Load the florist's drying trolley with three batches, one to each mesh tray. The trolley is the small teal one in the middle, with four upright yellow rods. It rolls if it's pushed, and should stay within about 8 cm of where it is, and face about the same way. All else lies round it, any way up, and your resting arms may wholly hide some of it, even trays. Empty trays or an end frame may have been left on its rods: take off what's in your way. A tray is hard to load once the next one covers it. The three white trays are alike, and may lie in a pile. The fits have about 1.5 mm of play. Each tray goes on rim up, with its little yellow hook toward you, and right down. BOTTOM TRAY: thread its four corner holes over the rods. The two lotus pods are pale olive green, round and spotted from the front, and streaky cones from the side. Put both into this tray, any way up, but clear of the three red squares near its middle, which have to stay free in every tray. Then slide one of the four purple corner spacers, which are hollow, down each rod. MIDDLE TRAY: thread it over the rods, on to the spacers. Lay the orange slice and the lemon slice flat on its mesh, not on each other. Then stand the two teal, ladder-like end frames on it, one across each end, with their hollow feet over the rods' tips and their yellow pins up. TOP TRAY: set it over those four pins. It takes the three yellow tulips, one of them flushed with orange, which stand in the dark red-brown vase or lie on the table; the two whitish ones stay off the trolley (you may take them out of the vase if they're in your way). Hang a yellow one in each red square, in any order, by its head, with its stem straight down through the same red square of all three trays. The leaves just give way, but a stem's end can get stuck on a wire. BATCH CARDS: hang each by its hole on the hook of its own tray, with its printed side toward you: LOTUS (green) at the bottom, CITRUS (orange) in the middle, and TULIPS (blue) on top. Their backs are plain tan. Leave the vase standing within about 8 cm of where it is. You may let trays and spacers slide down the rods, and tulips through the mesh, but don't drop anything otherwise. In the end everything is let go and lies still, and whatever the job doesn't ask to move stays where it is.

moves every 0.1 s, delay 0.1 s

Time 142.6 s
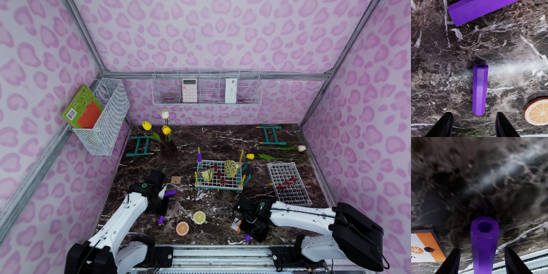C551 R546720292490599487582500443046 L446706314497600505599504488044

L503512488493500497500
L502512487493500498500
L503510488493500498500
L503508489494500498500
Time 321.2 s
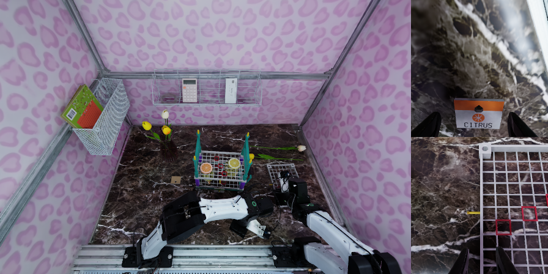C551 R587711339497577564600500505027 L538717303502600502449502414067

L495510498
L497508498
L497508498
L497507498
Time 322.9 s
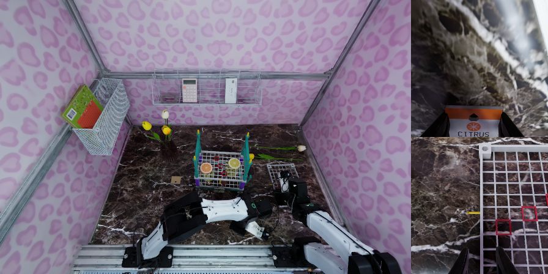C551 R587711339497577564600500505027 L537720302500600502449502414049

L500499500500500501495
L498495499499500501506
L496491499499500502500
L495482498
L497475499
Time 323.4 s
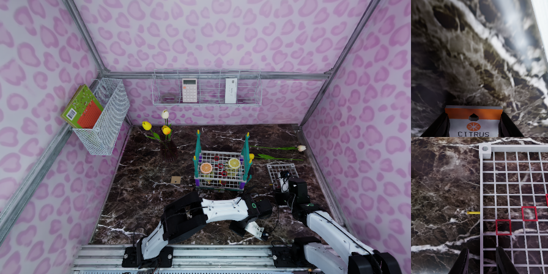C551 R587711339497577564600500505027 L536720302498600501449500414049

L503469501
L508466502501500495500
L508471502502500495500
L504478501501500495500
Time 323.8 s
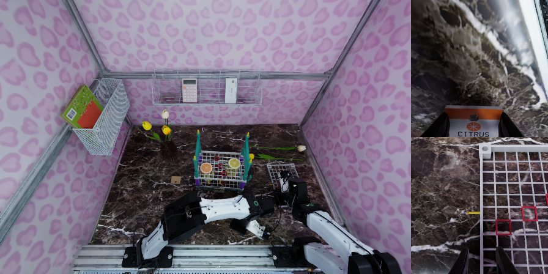C551 R587711339497577564600500505027 L536716302496600501449498414049

L503480501501500495500
L505480501501500495500
L505480501502500495500
L506480501502500494500
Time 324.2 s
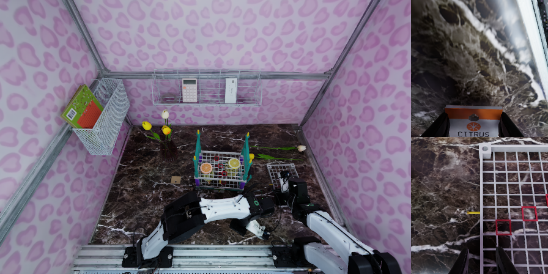C551 R587711339497577564600500505027 L535715302495600500449498414049

L506482501502500494500
L505487501501500496500
L503496501
L502502500
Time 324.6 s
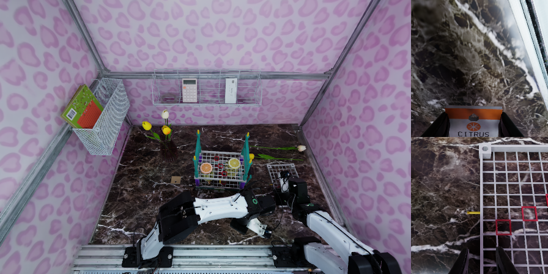C551 R587711339497577564600500505027 L537709302500600502449502414049

L500504499
L499504499
L499504499
L499504500
L499504500
L499504500
L499504500
L499504500
L499504500
L500503500
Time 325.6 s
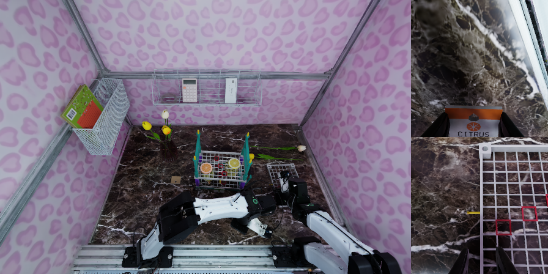C551 R587711339497577564600500505027 L537710302500600502449502414049

hold
hold
hold
hold
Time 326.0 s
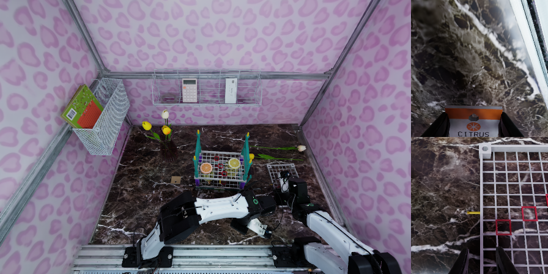C551 R587711339497577564600500505027 L537710302500600502449501414049

L500492503503496500500
L500485507505492500500
L500475511509487499500
L499467514512483498500
L499459515514482497500
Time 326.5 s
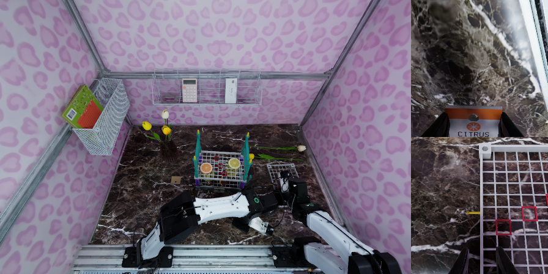C551 R587711339497577564600500505027 L538707304499600505455505411049

L499450515515481494500
L499443516515481492500
L497439516515481490500
L495440516515481490500
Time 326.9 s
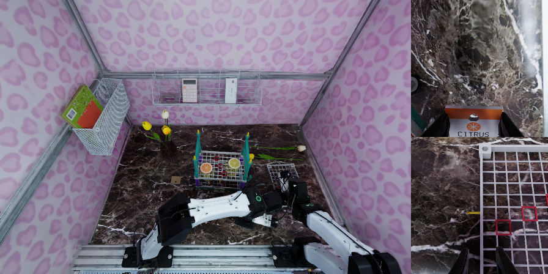C551 R587711339497577564600500505027 L539696308501599517471516406049

L493442514515481490500
L491443513515481490500
L490443513514480489500
L488442513514480488500
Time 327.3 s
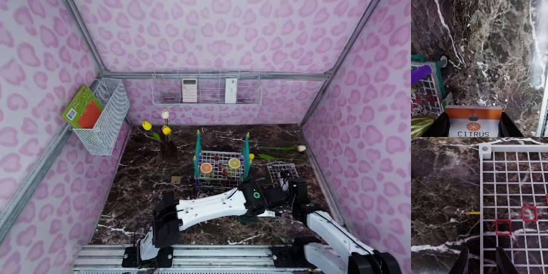C551 R587711339497577564600500505027 L538682311506596529489529405049

L486441513514480487500
L485442512514481486500
L484442511514481485500
L485444512514481483500
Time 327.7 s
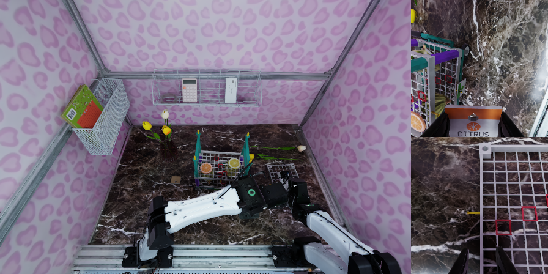C551 R587711339497577564600500505027 L536668314509591539509539408049

L487445513514480482500
L492454514514480480500
L496461516514479479500
L498475516513479479500
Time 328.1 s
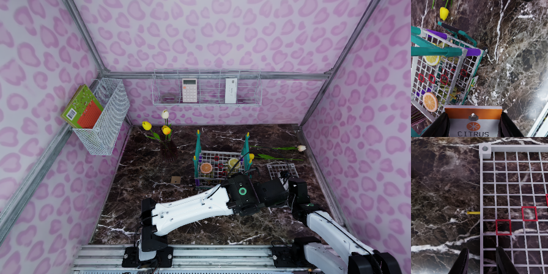C551 R587711339497577564600500505027 L534656316514585550530545416049

L500486517513479480500
L500495517512479480500
L502498517513480479500
L501497516513480478500
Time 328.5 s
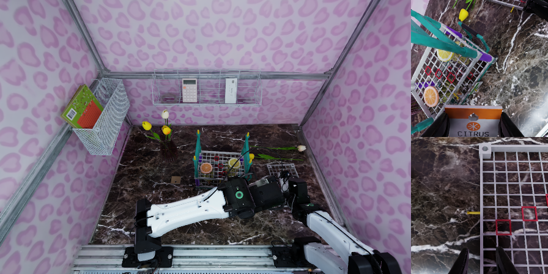C551 R587711339497577564600500505027 L533657319514579559549546426049

L500495516514480477500
L499494516514480476500
L497494515514480476500
L495495514513480476500
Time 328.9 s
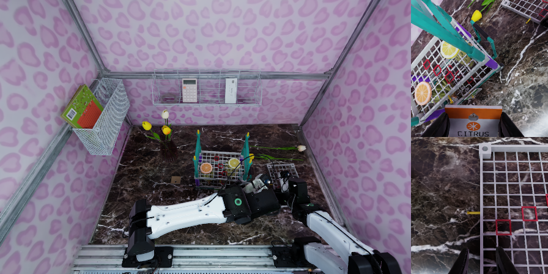C551 R587711339497577564600500505027 L531663322513572568566544440049

L494495513514481475500
L492495512514481475500
L490495512514481475500
L489494511514482474500
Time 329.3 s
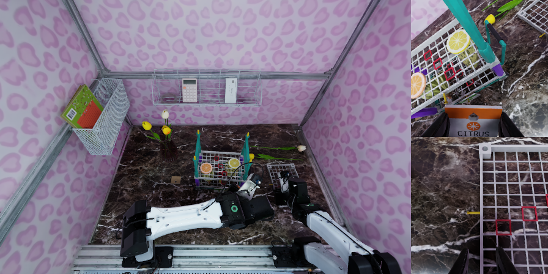C551 R587711339497577564600500505027 L529668324512565575581537455049

L487495511514482474500
L485495509514482474500
L484495509514482474500
L482496507514483474500
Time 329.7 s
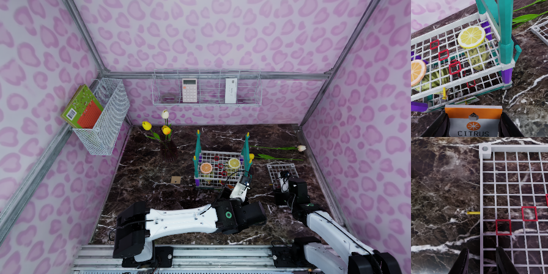C551 R587711339497577564600500505027 L524674325511557581592526470049

L480496507514484475500
L480496507514485476500
L481495508513487478500
L484495510511490482500
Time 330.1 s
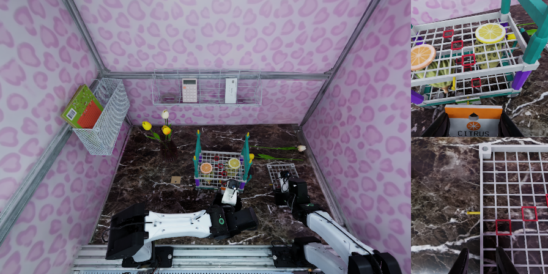C551 R587711339497577564600500505027 L519679326509549587598512483049

L487495512510492485500
L491491511508494488500
L492490513507494491500
L493489512507495493500
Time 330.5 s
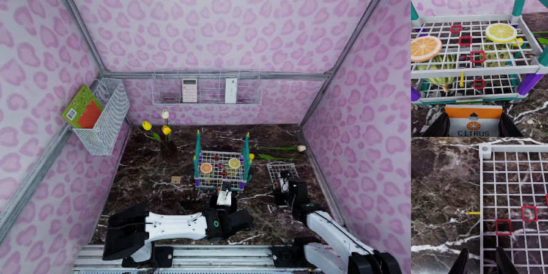C551 R587711339497577564600500505027 L516682327509545589599504488049

L492491512506496495500
L491492510506497497500
L491493510505497498500
L491493510505497499500
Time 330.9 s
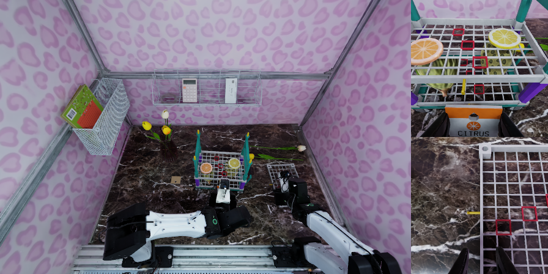C551 R587711339497577564600500505027 L516683330509543590599501490049

L490494510505496499500
L491495508504497499500
L492495505504497499500
L493495504504498499500
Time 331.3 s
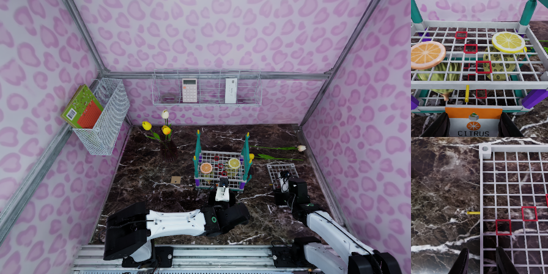C551 R587711339497577564600500505027 L515683332508543590600500491049

L493495503504498499500
L493495503504498500500
L493494503503498500500
L494493503503498499500
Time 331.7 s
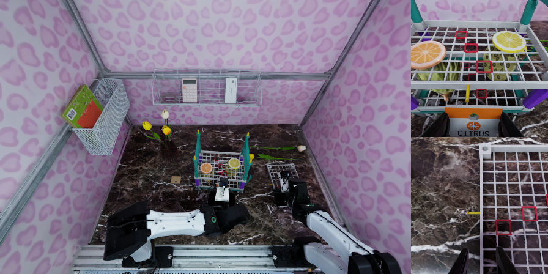C551 R587711339497577564600500505027 L515683332508542590600501491049

L495493502503498499500
L496494501503498499500
L498496501
hold
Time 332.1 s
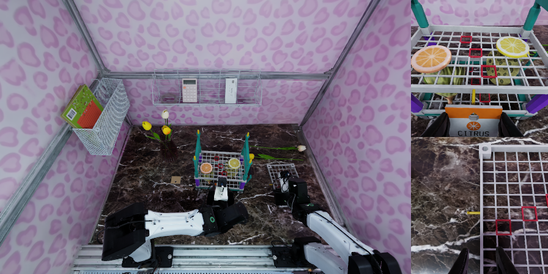C551 R587711339497577564600500505027 L513682333506540591600500493049

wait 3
L501501501
L501501503499499500500
L501501505
L501502507
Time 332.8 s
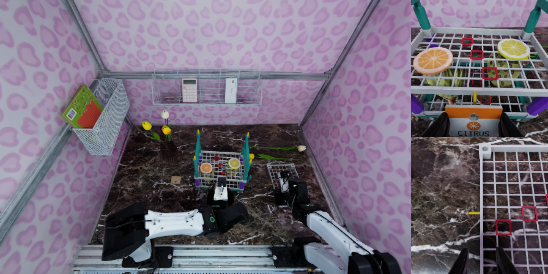C551 R587711339497577564600500505027 L513681333506539592600500494049

L502502507499498500500
L504502506
L506503505
L507504504499499501500
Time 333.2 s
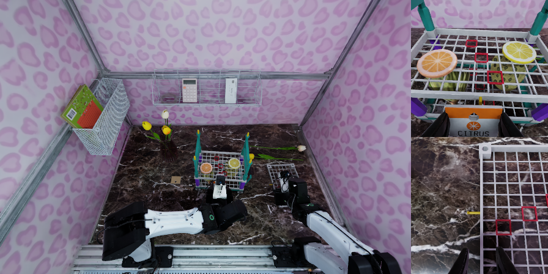C551 R587711339497577564600500505027 L512681335504539592600500496049

L507505503
L507505503
L505505503
L505505504
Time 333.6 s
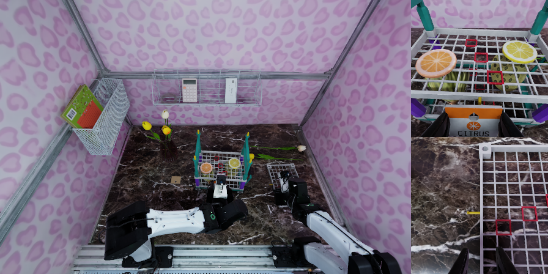C551 R587711339497577564600500505027 L512682335503539592600501496049

L505505506499499501500
L505505507
L506506508
L505506508499498501500
L505506508
L505506507
L504506507
